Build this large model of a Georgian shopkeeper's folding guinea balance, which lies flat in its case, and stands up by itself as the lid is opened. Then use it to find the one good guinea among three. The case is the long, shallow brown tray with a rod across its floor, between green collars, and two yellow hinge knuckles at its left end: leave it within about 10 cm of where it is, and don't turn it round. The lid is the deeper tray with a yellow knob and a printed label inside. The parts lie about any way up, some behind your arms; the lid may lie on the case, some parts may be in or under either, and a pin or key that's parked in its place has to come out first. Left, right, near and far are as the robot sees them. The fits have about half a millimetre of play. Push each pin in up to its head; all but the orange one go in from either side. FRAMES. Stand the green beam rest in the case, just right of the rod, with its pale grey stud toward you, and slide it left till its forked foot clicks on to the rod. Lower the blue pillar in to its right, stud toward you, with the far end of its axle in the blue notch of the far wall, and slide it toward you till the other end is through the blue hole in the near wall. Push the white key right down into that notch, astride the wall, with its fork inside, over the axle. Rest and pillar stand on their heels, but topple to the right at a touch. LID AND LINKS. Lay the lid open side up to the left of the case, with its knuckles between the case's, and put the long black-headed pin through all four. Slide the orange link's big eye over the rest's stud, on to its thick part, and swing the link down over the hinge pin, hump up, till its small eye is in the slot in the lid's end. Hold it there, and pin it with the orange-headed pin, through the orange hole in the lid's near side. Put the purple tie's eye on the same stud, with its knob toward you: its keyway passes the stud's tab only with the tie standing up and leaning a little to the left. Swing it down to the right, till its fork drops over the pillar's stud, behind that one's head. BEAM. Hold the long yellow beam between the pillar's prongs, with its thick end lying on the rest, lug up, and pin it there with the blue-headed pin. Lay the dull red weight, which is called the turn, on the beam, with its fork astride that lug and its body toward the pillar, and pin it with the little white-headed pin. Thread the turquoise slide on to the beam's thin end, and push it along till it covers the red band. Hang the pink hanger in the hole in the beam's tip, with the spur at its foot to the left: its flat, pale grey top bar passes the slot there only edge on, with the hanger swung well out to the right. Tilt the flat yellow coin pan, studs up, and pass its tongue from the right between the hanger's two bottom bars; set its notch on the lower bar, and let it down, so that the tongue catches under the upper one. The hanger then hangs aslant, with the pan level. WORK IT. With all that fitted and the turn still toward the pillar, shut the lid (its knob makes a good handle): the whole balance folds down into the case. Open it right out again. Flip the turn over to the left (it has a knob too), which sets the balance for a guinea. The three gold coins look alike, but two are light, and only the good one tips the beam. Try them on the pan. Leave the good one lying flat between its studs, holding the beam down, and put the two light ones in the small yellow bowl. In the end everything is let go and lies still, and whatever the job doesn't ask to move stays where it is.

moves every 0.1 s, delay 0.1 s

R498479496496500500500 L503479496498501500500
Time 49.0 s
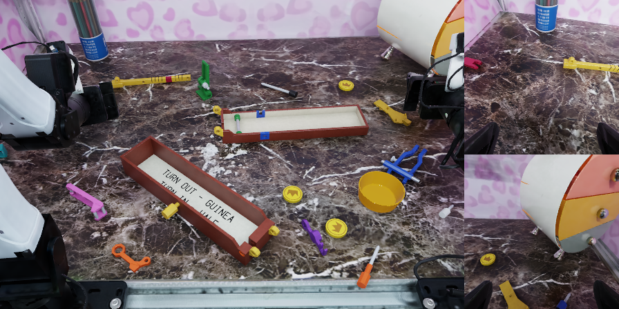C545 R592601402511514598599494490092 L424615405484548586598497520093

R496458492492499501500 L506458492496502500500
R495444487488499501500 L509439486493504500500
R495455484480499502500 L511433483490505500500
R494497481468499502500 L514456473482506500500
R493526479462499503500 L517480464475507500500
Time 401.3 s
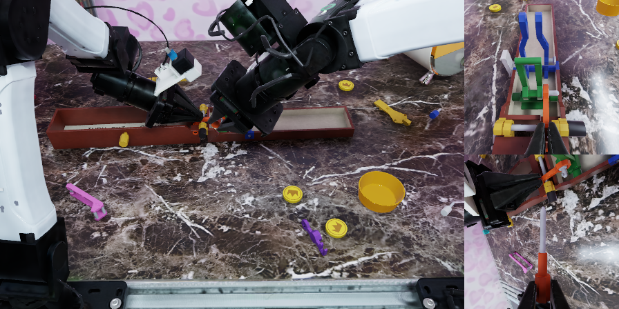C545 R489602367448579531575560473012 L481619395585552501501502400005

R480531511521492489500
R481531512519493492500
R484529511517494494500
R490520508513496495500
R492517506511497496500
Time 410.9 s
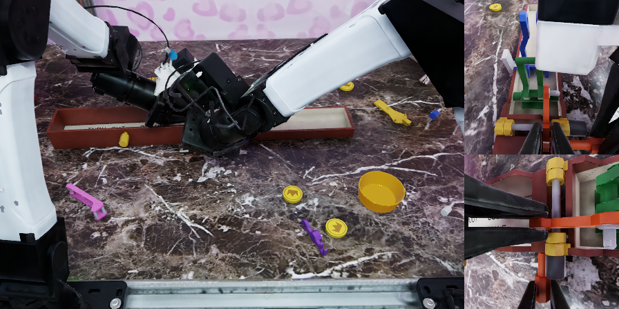C545 R478627384456576549587549501012 L481619396585553502501502400013

R502500502
R502500502
R501501501
R501500501
R501500502
R502501501
R501501501
hold
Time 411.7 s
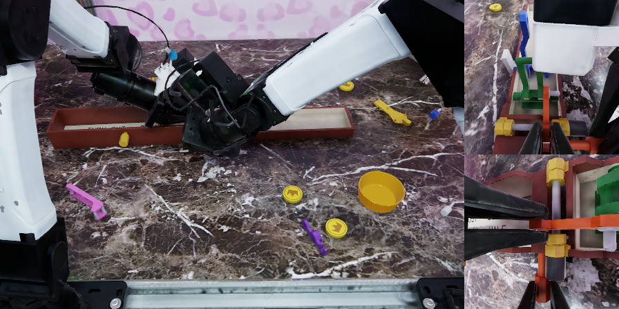C545 R478627384456576548587549501012 L481619396585553502501502400012

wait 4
R501499501499500499500
R502499500498500499500
R502499500
hold
R501499499499501499514
R501499499499501499511
R500499499500501500506
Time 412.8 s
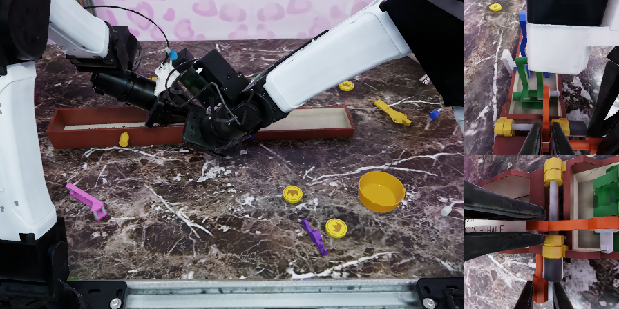C545 R480627385458578546588548500023 L481619396585553502501502400012

R497497498
R497497498
R497497498
R498497499
R498498500
R498498500
R498498500
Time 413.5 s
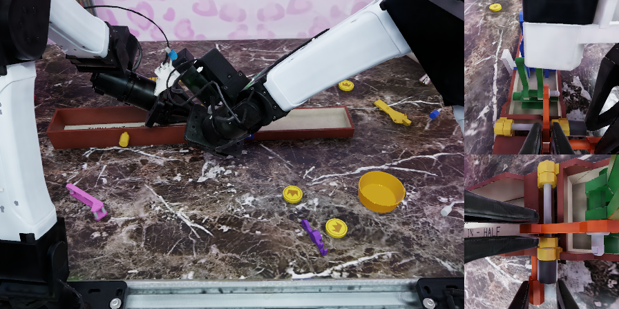C545 R480627385458578547588548499023 L481619396585553502501502400012

R498498500
R499498499
R498498499
R498499498
R498499498
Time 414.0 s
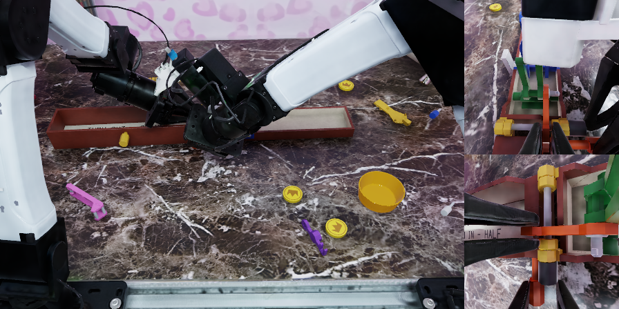C545 R480627385458577548588548499023 L481619396585553502501502400012

R499499498
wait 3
R501497495
R502494492499498500500
R505490490 L495497500
R506484491 L490494500
R509475489 L486490499
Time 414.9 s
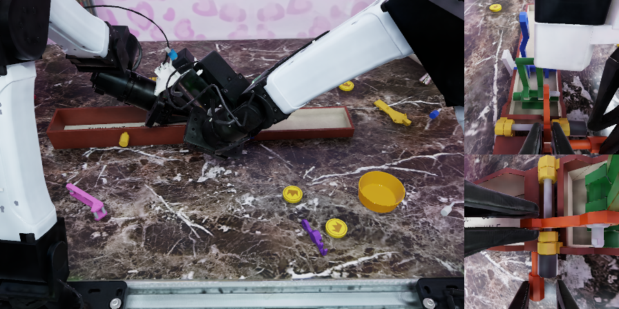C545 R480626383458577547588548500023 L481618396585553502500503400012

R511470487500498500500 L482488498
R514475486500493497509 L481477496
R516484486500489495509 L483466494
R514494490500490494506 L488471493
R514502490499489493507 L493467491497501499500
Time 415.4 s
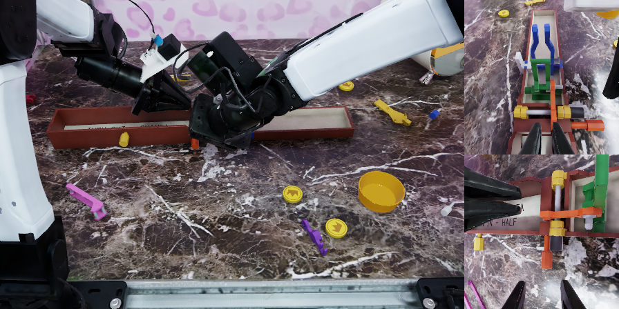C545 R483618379455577546588548506031 L475609398585553504501507400012

R513502490500488492506 L497467489495500500500
R514500489501486493500 L498461489494500500500
R516497488502483492500 L498470491495500500500
R518496486502480492500 L498484491495500500500
R517496486502479491514 L498499490494500500500
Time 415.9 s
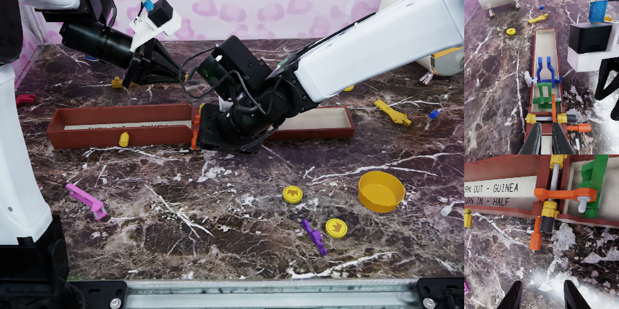C545 R487619375455580539589540520037 L474596398585552504500508400012

R517498485502480491514 L498505492494500500500
R516499485501480491517 L498505494495500500500
R517500484501480491510 L498504494496500500500
R519500483501478491506 L498504496496499500500
R522500482502476490500 L498504497
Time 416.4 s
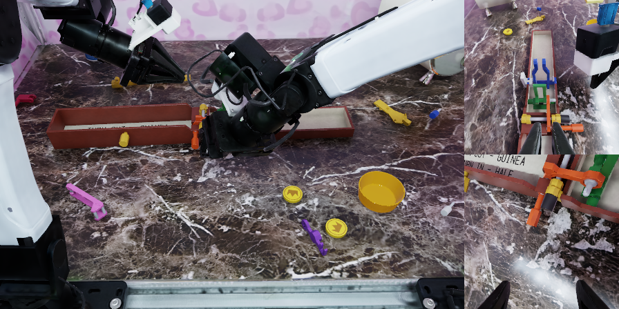C545 R492619370455584531586531540060 L474596396585552502500504400012

R521500482501477490510 L499504498
R519500483501478491510 L499504498
R518500483501479491515 L500503498
R519501482501480491510 L500502499
R521501481501478490506
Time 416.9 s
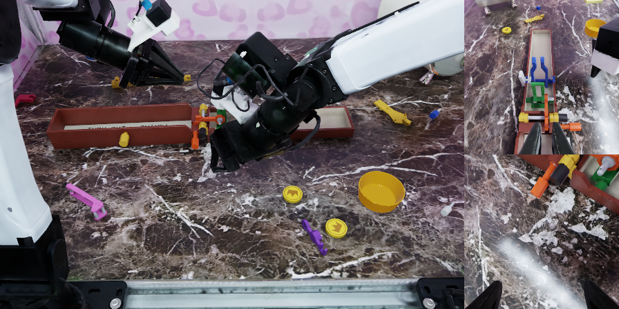C545 R497620365458588523577521561079 L474597395585552502500503400012

R522501480500476490500
R523501477500474489500
R524502475500473489500
R525502474500472488500
R526502475500472488500
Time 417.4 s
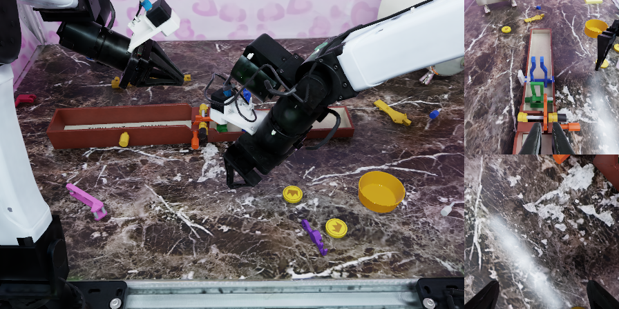C545 R504620359463592515559511580080 L474597395585552501501502400012

R526502475500472488500
R526502474500473488500
R527502473499473488500
R526502473499472488500
R527502473499472487500
